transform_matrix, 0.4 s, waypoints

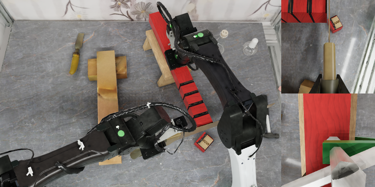R 487 -117 124, 32 11 -94, 33 -94 0, 50. L 190 -54 161, 15 -47 -87, -95 -33 2, 25. Camera -1 -1 958, 40 1 -92, 1 -100 -1
right matrix: 0.888 0.334 0.315 0.487 0.315 -0.942 0.112 -0.117 0.334 0.000 -0.942 0.124; gripper: 0.050
left matrix: 0.291 -0.945 0.148 0.190 -0.820 -0.326 -0.471 -0.054 0.494 0.016 -0.870 0.161; gripper: 0.025

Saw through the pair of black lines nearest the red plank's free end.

right matrix: 0.893 0.332 0.306 0.487 0.314 -0.943 0.107 -0.117 0.324 0.000 -0.946 0.117; gripper: 0.009
left matrix: 0.294 -0.953 0.074 0.134 -0.873 -0.300 -0.385 0.077 0.389 0.049 -0.920 0.171; gripper: 0.000
